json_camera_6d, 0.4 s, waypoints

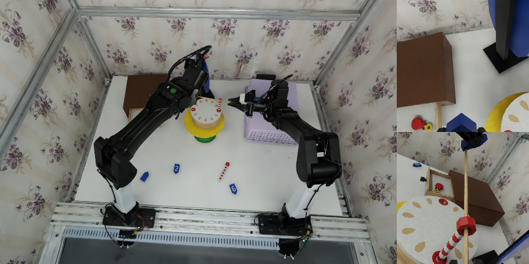R 132 -119 907, -96 -13 24, 14 -99 5, 11. L -61 -164 864, -11 -34 93, 97 17 18, 21. Camera 950, -1 -50 -86
{"right": {"position": [0.132, -0.119, 0.907], "rotation": [-0.228, -0.087, -0.970, 0.145, -0.988, 0.054], "gripper": 0.011}, "left": {"position": [-0.061, -0.164, 0.864], "rotation": [0.217, -0.926, -0.310, 0.970, 0.168, 0.179], "gripper": 0.021}}

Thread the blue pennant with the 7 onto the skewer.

{"right": {"position": [0.132, -0.119, 0.907], "rotation": [-0.228, -0.086, -0.970, 0.144, -0.988, 0.054], "gripper": 0.000}, "left": {"position": [-0.052, -0.165, 0.864], "rotation": [0.214, -0.926, -0.310, 0.971, 0.165, 0.175], "gripper": 0.014}}
